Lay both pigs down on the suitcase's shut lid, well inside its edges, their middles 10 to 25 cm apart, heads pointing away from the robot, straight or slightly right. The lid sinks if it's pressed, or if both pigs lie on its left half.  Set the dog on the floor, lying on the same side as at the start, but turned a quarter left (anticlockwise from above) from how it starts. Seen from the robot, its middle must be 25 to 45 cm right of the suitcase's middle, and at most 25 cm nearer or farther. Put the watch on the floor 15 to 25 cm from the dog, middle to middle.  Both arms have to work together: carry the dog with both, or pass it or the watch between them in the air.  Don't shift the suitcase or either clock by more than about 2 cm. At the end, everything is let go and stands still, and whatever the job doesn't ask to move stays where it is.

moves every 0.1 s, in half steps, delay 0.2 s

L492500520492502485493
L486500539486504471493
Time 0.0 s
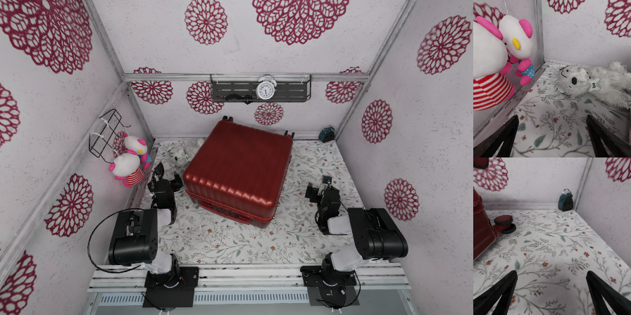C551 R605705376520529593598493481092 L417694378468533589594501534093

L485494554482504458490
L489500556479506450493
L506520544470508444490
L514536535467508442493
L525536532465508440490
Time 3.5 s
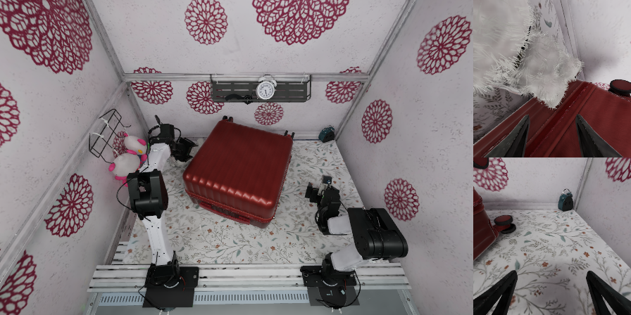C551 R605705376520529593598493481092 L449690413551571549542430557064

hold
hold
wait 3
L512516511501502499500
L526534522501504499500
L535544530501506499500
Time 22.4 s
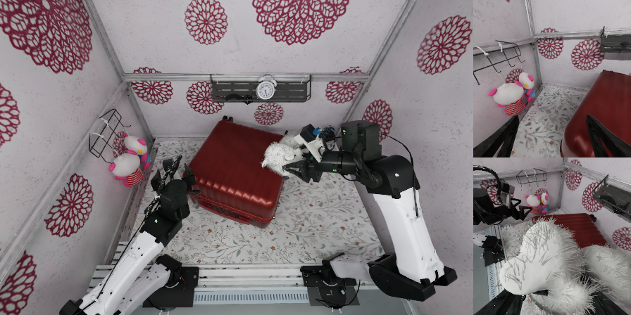C551 R539618343424547545548495587066 L442646354467518593595507532092

R533552482502492472490 L435516508503486497500
R535552483503492470490 L441516510504490498500
R535554486502490469490 L435518513504488498500
R542566484502490463490 L414530516504482498500
R532552486498492470490 L437522512501488499500
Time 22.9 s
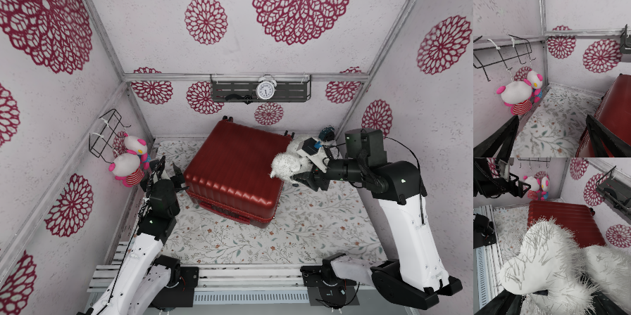C551 R546625340431556545543482588066 L427650356458517589591504542092

R532554486499492469490 L445526517501492499500
R535558486499490469490 L440530520501492499500
R542568484499490463490 L421540520501486499500
R532554486496492472490 L442528515503488500500
R531554488496490469490 L450530516503492500500
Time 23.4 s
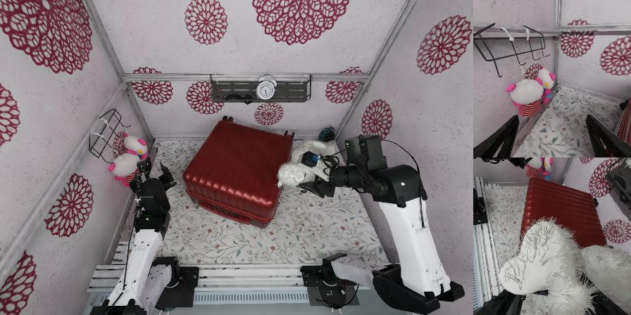C551 R552633338440566544535472589066 L413657359451519585587503550092

R535558489496488469490 L445532517503490500500
R541568489495488465490 L427546519500486500500
R532554489493490472490 L445538515500490500500
R531554488492490471490 L451538512500492500500
R535556489493488469490 L454540511503492500500
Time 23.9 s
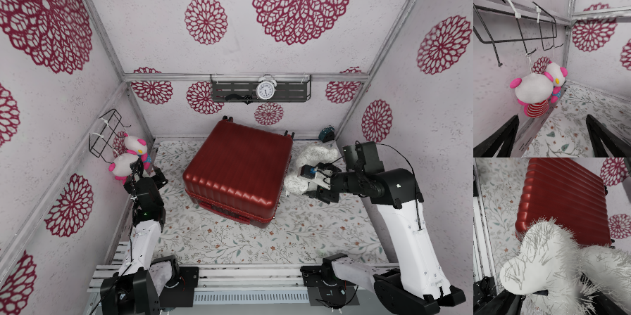C551 R558642337449575543524465590066 L403667364447523582584503554092

R541568486492488465490 L442558515499488499500
R534554488491490472490 L455550507497490500500
R532554489489490471490 L461548504500490500500
R534556490490488469490 L462548506501490501500
R539568487487486464490 L456568506497488500500
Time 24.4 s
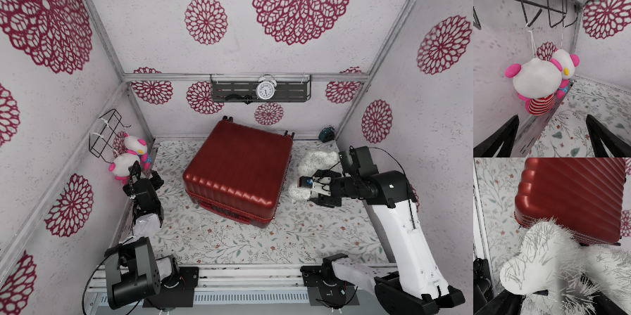C551 R563650336459582540512461591066 L397677367445526580583503556092

R531552488489490471490 L463554501497490500500
R532548489491490472490 L465548500500490500500
R535552489489488471490 L463548501500490500500
R538564489488486466490 L459570503496488499500
R529550492489490473490 L466556498496490499500
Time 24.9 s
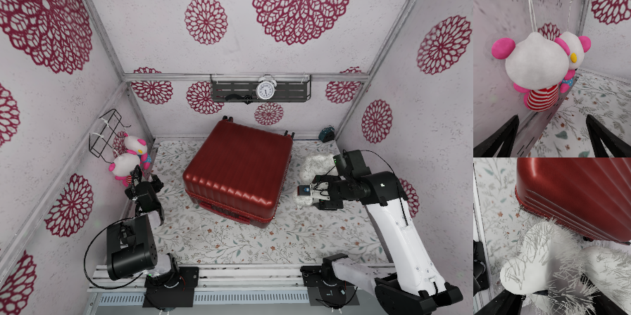C551 R569661335472589535498463593066 L392692370444530577581504558092

R537556493488486466490 L474524492501492501500
R544564494487482461490 L478496491506492503500
R551580493484478452490 L481494491504492504500
R555586491481476450490 L483502489501492501500
R555582491481474447490 L483506486499492501500
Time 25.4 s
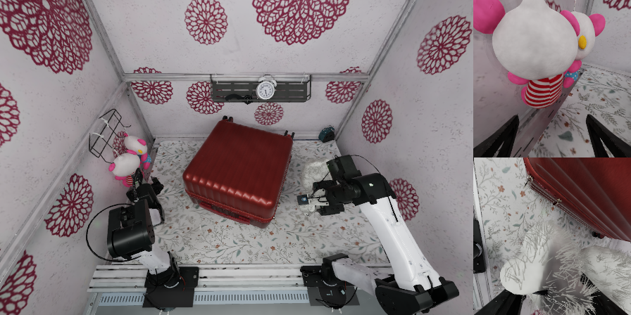C551 R576673335489595528482470594066 L390696371443530577581504558092

R555580491481472447490 L483510486497492500500
R555578491478472447490 L484512488497492500500
R556576490477474446490 L491510492497494500500
R556570487477472446490 L494506495
R556566484477472446490 L496500496
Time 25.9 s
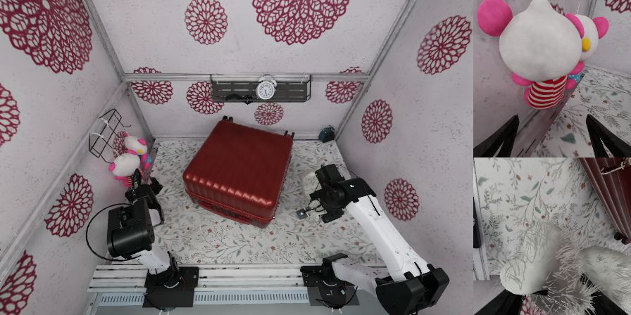C551 R584687334510597521463484591066 L389697370442531576580504560092

R556560481477472446490 L497498497
R556558481477472443490
R545540484480480457490
R542536484482484461490
R538532486483486465490
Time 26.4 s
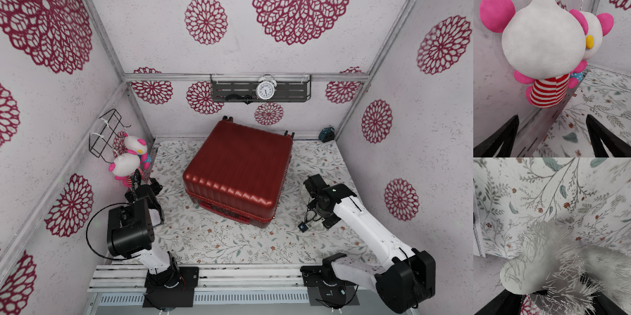C551 R592700332533593516446504584065 L388697369441531574579505561092

R538538480480486465490
R535534480481486468490
R528518482485490475490
R524514484487494479490
R519514482487496482490
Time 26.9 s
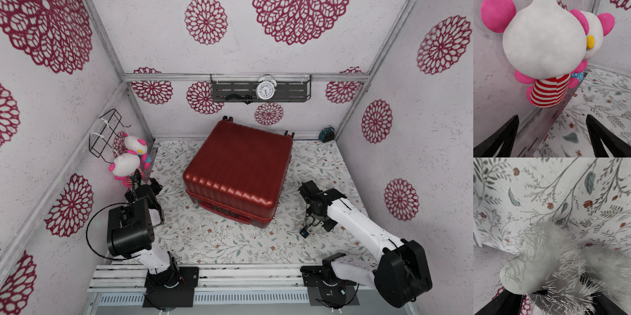C551 R595706332543589517442513580065 L388697369441531574579505561092

R520520478485496484490
R519522477484498485490
R519522477484498485490
R518520478484498485490
R519516477484498485490
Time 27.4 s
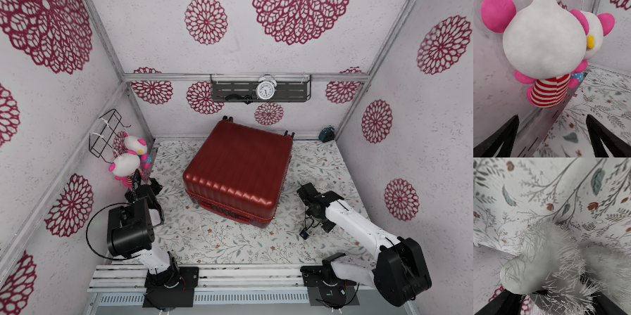C551 R596710333544588518441513580065 L388697369441531574579505561092

R519508477485498486490
R519504477485498486490
R519502477485498486490
R519502474484498485490
R519504474484498485490
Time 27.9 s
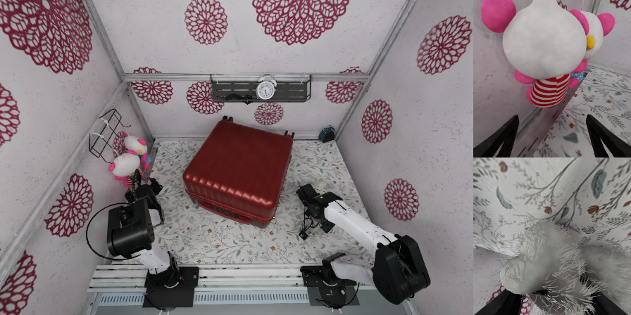C551 R596711333544588518441513580065 L388697369441531574579505561092

R519504474483498486490
R516502477485500489490
R511500483490500493490
R505498489496500496490
R503498494
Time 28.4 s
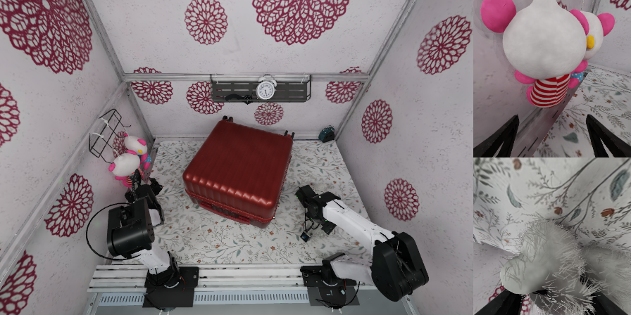C551 R598711330549586513441522578065 L388697369441531574579505561092

hold
hold
hold
hold
R499500501501500501520
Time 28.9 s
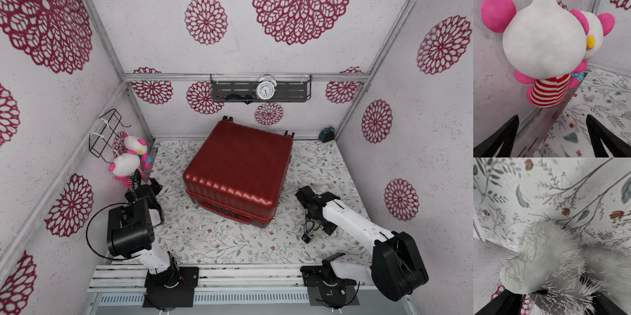C551 R598711330550586512441523578065 L388697369441531574579505561092

R499500501501500501520
R499500501501500501517
hold
hold
hold
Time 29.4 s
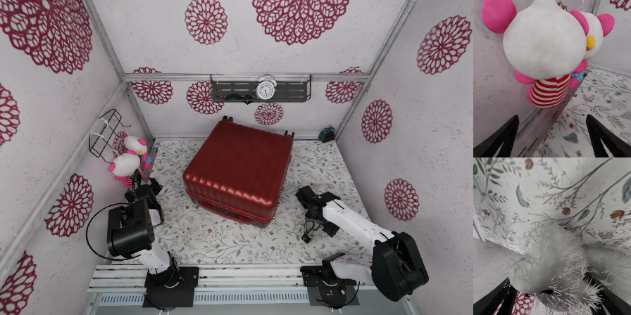C551 R599711330550586513441523578083 L388697369441531574579505561092

R483476495 L490506510503504503500
R467450491 L481510518509508505500
R470450494 L481510518509508505500
R469438490500506503500 L477510525512508508500
R470436480496508502500 L477498533519512512500
R472444480494506503500 L478492532519510512500
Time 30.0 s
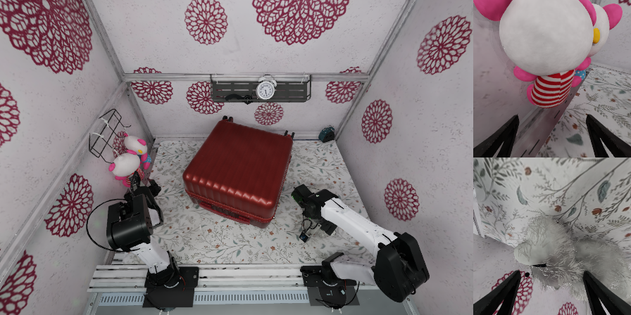C551 R594705330549586516440521577083 L386700370442530576580505560092

R476440491499514513500 L477490533519512512500
R480436495502522524500 L477482536522512515500
R482446499504518523500 L480484533519510512500
R480444506505520530500 L481492532517510511500
R480444509507522534500 L483490530516510509500
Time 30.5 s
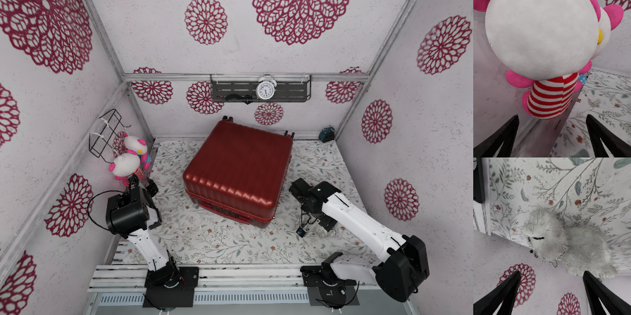C551 R587691332542589519442511581083 L382703375445521581583504556092

R474434522514526543500 L479490535515508511500
R467432529517526546500 L480492533512508508500
R463438531519526547500 L484494532510508507500
R459438535520526549500 L484496529509506505500
R455442543521526547500 L484502526506506505500
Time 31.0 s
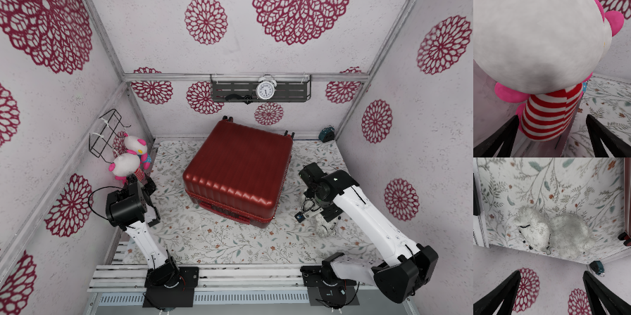C551 R584679337526593524454491588083 L379701380447514584585504553092

R454442550521526547500 L484506526504504504500
R448446558521526550500 L484506526504504504500
R447446565523526552500 L484506526504504504500
R442444574526528551500 L488508519504504504500
R440438581527528553500 L490508510
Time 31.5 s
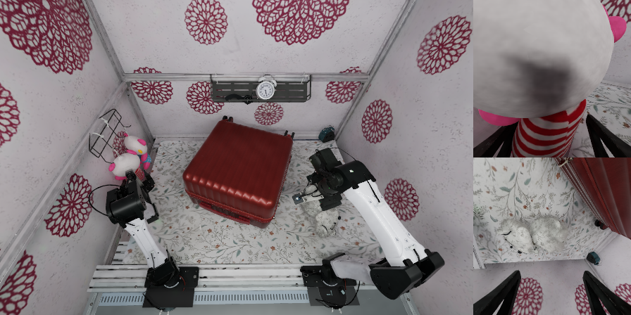C551 R578668345508594533473470591083 L376700384448510585586504552092

R438438587529528554500 L493510504
R439438591529526554500 L493510504
R450452574523520546500 L493510504
R449450578523520546500 L493510504
R445446583523520546500 L494510503
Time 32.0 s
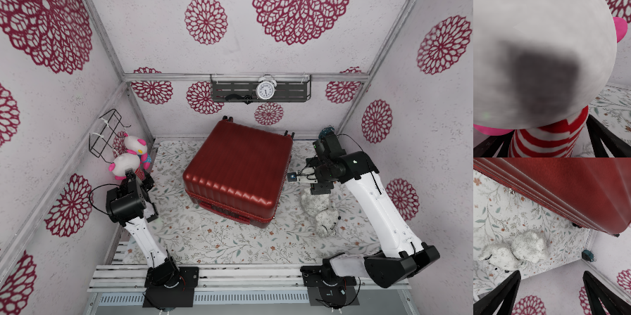C551 R570659358492589546497454589083 L376700385449508586586505551092

R450446577523516540500 L499508501
R448444582524516544500 L500508500
R445442585524518547500 L500506500
R449444581523516543500 L500508500
R445442588524516544500 L500506500
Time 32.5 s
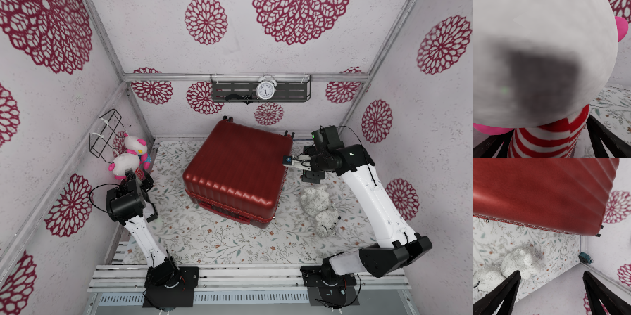C551 R563653369481582555517448584083 L375701386449507586586505550092

R442440591524516547500 L499506499
R446440584524514544500 L500506500
R444438590524516547500 L500506500
R441436593524516550500 L500504500
R443436587524514547500 L499504499
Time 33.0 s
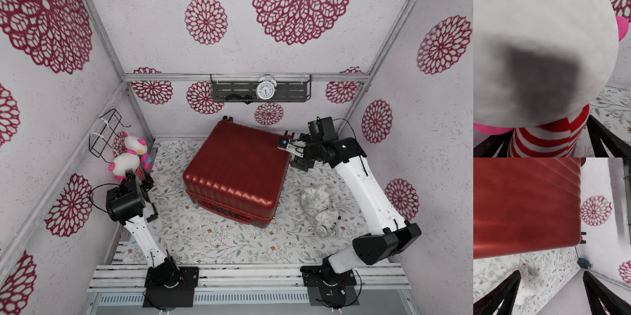C551 R558649381475574562535447577083 L375701386449507586586505550092

R438436590524512547500 L500504500
R434434591526512549500 L500504500
R439434586526510546500 L500504500
R438436587526512549500
R437434591526512551500
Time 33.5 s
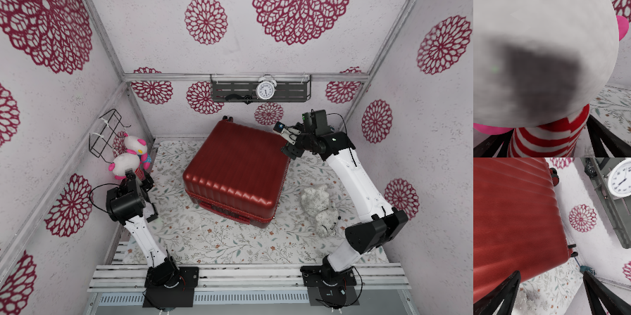C551 R550644394468563570554451569083 L375701386449507586586505550092

R441434584526510549500
R439434588527510550500
R438432590527512553500
R443430578527510547500
R443432581529510549500
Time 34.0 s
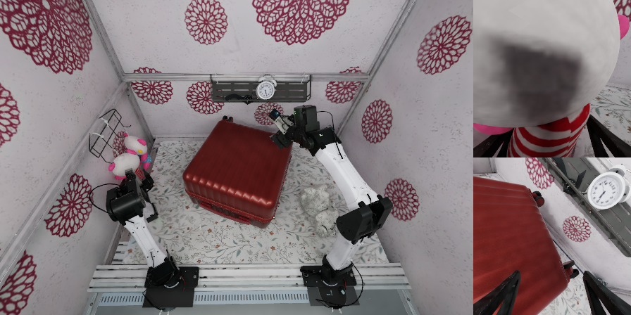C551 R543642408463551578570460559083 L375701386449507586586505550092

R443430584529514551500
R453432574528512546500
R452434578530514550500
R456434576531514551500
R464432565530512544500
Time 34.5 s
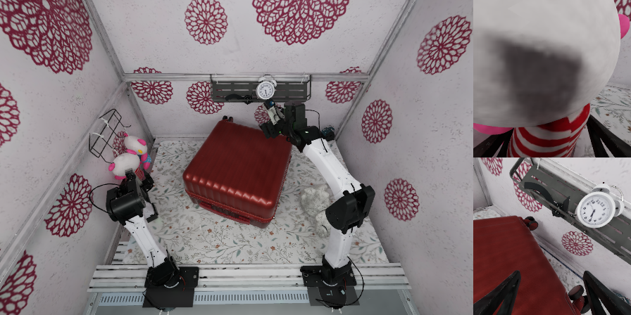C551 R534639419460538584581472551083 L375701386449507586586505550092

R467434562530512544500
R469432556530512544500
R471430555533512544500
R477438542528510534500
R481444537525508532500
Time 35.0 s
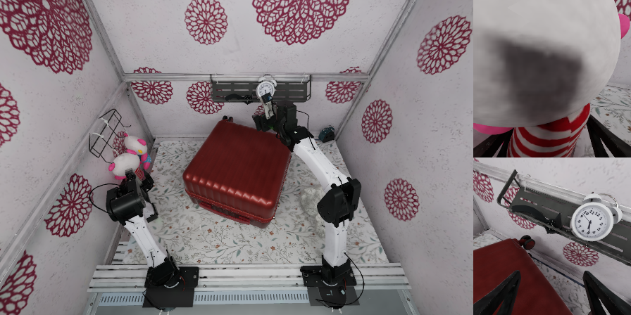C551 R528637430462522590590486541083 L375701386449507586586505550092

R484440534525506529500
R484442532525506529500
R484448529524506528500
R483452527522504526500
R483452527521504525500
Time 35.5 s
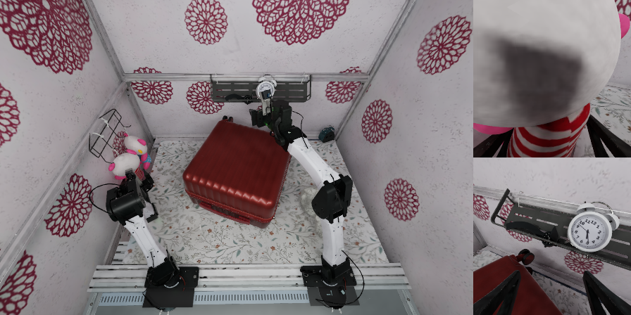C551 R526634435465514593593494536083 L375701386449507586586505550092

R485454527521504525500
R489456520521504522500
R491458513519502518500
R493460510517500514500
R492462509516498512500
